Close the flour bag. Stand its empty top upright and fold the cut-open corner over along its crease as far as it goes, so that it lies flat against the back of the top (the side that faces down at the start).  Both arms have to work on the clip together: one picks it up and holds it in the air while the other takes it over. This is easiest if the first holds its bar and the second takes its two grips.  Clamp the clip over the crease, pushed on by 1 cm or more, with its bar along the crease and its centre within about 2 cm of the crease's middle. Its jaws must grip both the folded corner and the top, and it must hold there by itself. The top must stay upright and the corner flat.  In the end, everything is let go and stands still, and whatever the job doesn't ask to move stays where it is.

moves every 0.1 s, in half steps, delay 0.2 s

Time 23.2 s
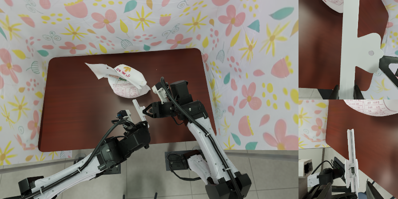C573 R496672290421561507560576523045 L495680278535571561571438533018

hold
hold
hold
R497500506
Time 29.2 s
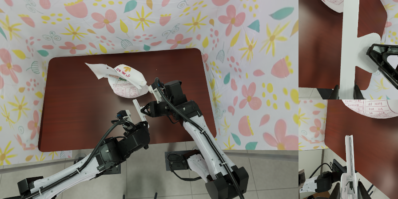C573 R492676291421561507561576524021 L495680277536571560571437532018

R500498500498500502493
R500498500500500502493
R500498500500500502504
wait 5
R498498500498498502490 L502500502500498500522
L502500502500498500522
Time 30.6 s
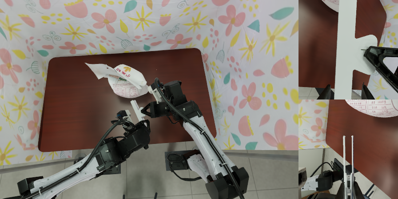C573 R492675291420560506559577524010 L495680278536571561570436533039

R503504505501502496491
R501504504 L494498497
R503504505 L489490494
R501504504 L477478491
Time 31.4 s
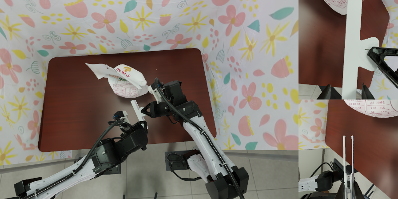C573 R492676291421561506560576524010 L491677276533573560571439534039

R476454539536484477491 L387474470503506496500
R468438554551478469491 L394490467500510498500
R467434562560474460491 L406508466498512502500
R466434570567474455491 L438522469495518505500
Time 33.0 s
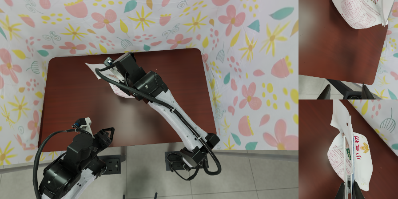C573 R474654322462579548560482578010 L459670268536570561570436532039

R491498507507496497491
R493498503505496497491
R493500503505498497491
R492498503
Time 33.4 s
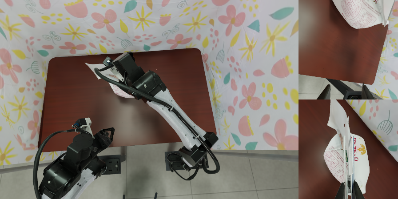C573 R474655324463578550559478578010 L459670268536570561570436532039

R492500503
R493498503
R495496503
R498492502
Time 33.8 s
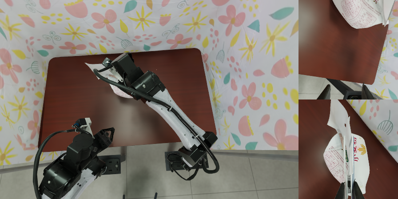C573 R473655324464579550558477578010 L459670268536570561570436532039

R498492502
R498494502
hold
hold
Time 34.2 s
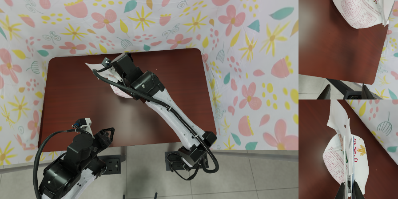C573 R473655324463578551558476578010 L459670268536570561570436532039

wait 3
R498502502
R493506503
R493510505
R495512505
R497516506
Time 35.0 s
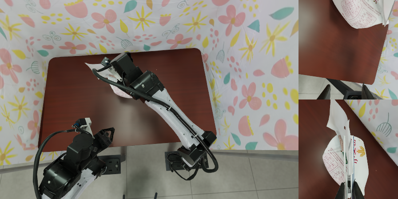C573 R472655325463578551558476578010 L459670268536570561570436532039

R497520504
R499526504
R499532504
R502538502495500495491
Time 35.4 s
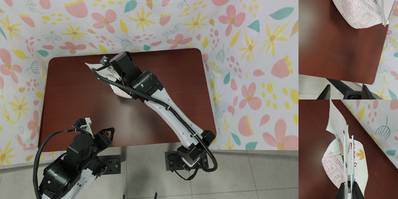C573 R471654326462576553558475578010 L459670268536570561570436532039

R502542502493500495491
R504544501494498497491
R504544503498498500491
R508546499500496502491
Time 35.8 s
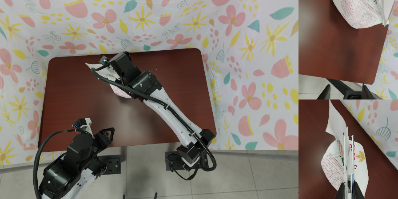C573 R470656327461575553558475577010 L459670268536570561570436532039

R513534496503496507491
R518520490504494513491
R520518491504494515491
R521520491502494514491
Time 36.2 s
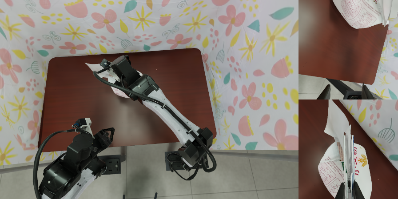C573 R468663329458571556558474577010 L459670268536570561570436532039

R521522493502494514491
R523524493500494514491
R523524491500494516491
R522522489497496510491
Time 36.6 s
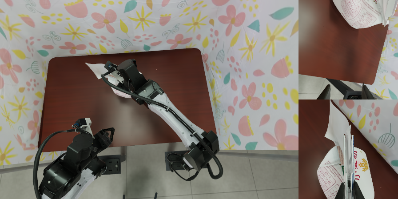C573 R468664330450564558558476578010 L459670268536570561570436532039

R522522489493498503491
R520522489494500499491
R520522489494500499491
R520522489494500499491
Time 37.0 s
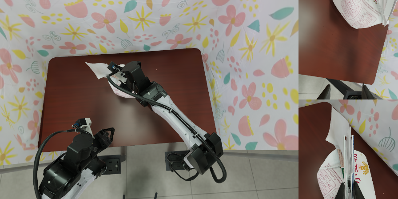C573 R469664330445560558558477578010 L459670268536570561570436532039

R520522491492500497491
R515518492494500497491
R511516495
R508514497
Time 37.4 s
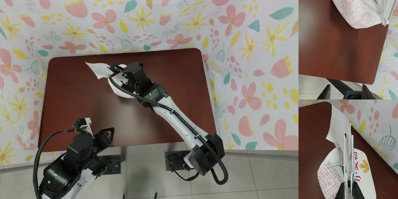C573 R470665330445560558558478578010 L459670268536570561570436532039

R504512499
R504510499
R502510498
R502510500
R502508500
R502508500
R500508500
R500508500
R500508500
R500508500
R500506500
R500506500
R500506500
R500506500
R500506500
R500506500498500500531
R500506500498500500531
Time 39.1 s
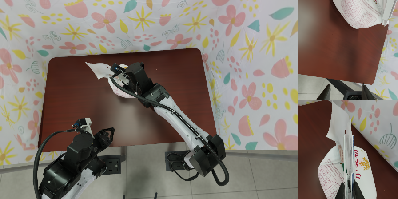C573 R471666329445561557558479579010 L459670268536570561570436532039

R498498502500500502520
R491466507509500507500
R491458507509500507500
R493460507509500507500
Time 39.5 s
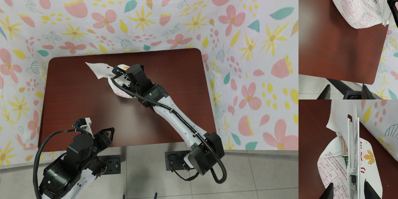C573 R472672328448566554557480580040 L459670268536570561570436532039

R493460505509500507500
R493464505507500507500
R496464499507500505500
R501466496505500505500
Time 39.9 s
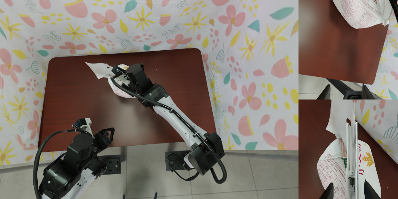C573 R471670329447565555558480579040 L459670268536570561570436532039

R510460485
R516450476
R527440464
R534432458
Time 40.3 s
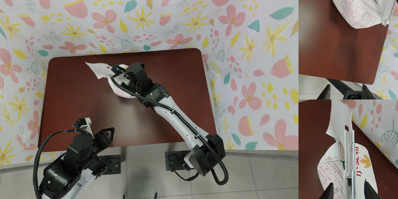C573 R472666328447563556558479579040 L459670268536570561570436532039

R539436455
R538442459
R531458468
R523470477
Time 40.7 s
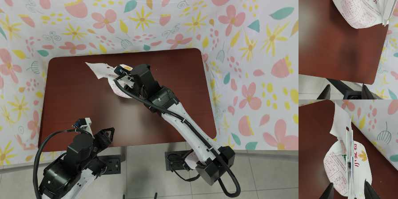C573 R478656321446562557558479579040 L459670268536570561570436532039

R514486486
R507496493
R505498495
R505500495
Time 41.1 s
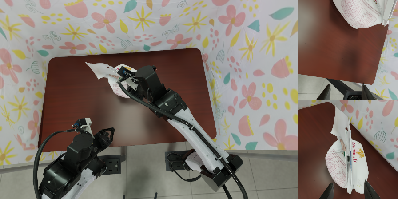C573 R481653318446561558559479578040 L459670268536570561570436532039

R505500495
R503500494
R503498496
R501498496
hold
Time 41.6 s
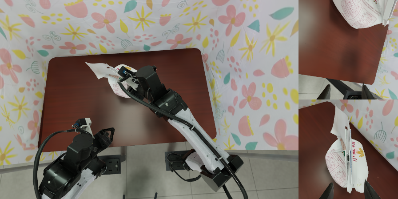C573 R481653318446562557559479578040 L459670268536570561570436532039

hold
hold
hold
hold
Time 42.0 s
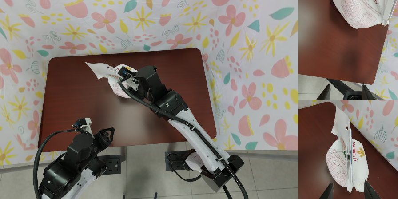C573 R481653318446562557558479578040 L459670268536570561570436532039

hold
hold
hold
hold
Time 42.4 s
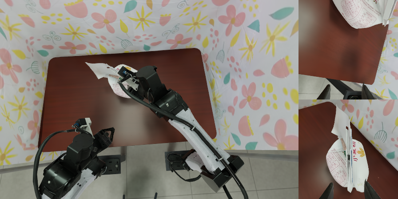C573 R481653318446562557558479578040 L459670268536570561570436532039

hold
hold
hold
hold
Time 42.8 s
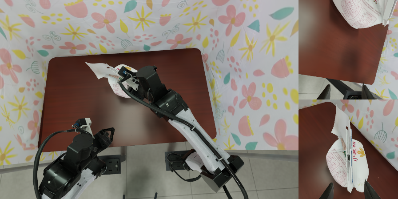C573 R481653318446562557558479578040 L459670268536570561570436532039

hold
hold
hold
hold
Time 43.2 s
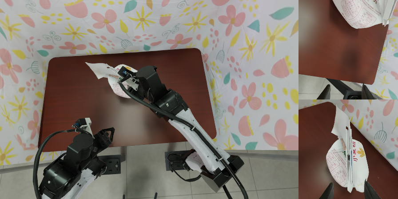C573 R481653318446562557558479578040 L459670268536570561570436532039

done
